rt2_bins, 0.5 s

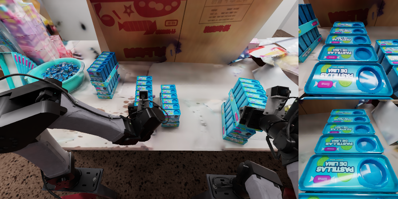R 222 -378 169, 84 -20 -51, -23 -97 0, 81. L 296 53 114, 97 7 -25, 6 -100 -5, 81. Camera -81 -3 564, 67 5 -74, 5 -100 -3

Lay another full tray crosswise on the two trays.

0 127 127 127 128 129 126 83 128 128 128 128 128 128 82
